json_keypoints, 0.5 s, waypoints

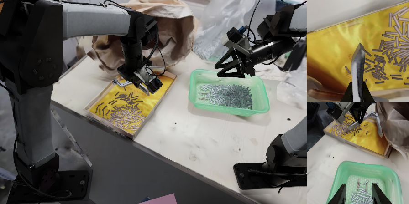R 294 -200 156, 7 81 -58, 100 -9 -1, 39. L 319 69 78, 6 -5 -100, -66 75 -7, 13. Camera -141 40 554, 62 -4 -79, -5 -100 1
{"right": {"points": [286.4, -298.1, 225.5, 264.9, -197.6, 156.8, 323.9, -202.9, 156.1]}, "left": {"points": [311.9, 75.0, 197.6, 308.0, 81.9, 76.7, 329.8, 56.9, 79.2]}}

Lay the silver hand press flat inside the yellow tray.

{"right": {"points": [286.2, -298.1, 225.4, 264.2, -197.7, 156.6, 324.3, -203.0, 156.0]}, "left": {"points": [315.8, 70.4, 156.9, 309.9, 77.6, 36.8, 323.1, 62.5, 36.9]}}
